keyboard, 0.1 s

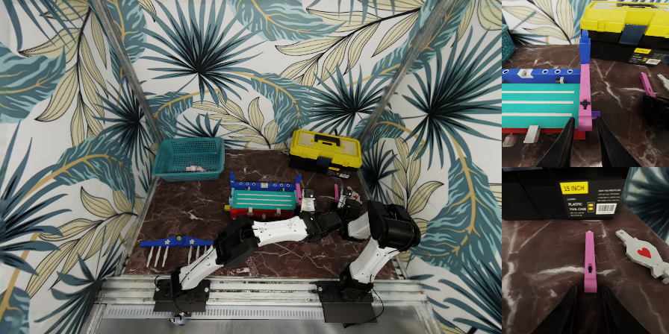R 448 878 486, 18 54 82, 98 0 -22, 38. L 230 760 410, 0 50 86, 100 1 -1, 32. Camera 893, 2 78 63, 100 -2 0

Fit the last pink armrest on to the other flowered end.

R> w1
